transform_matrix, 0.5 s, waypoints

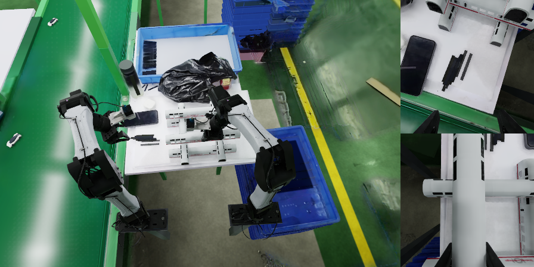R 289 -37 154, -1 48 -88, 100 4 1, 34. L 305 273 193, 16 -46 -87, -93 -36 2, 65. Camera -145 -2 990, 47 -2 -88, -6 -100 0
right matrix: -0.040 0.999 -0.012 0.289 0.879 0.041 0.476 -0.037 0.476 0.008 -0.880 0.154; gripper: 0.034
left matrix: 0.320 -0.934 0.160 0.305 -0.812 -0.358 -0.461 0.273 0.488 0.017 -0.873 0.193; gripper: 0.065

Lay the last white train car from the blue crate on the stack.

right matrix: -0.030 0.999 -0.029 0.282 0.871 0.041 0.489 -0.033 0.490 -0.010 -0.872 0.157; gripper: 0.023
left matrix: 0.320 -0.934 0.160 0.305 -0.812 -0.358 -0.461 0.273 0.488 0.018 -0.873 0.193; gripper: 0.066
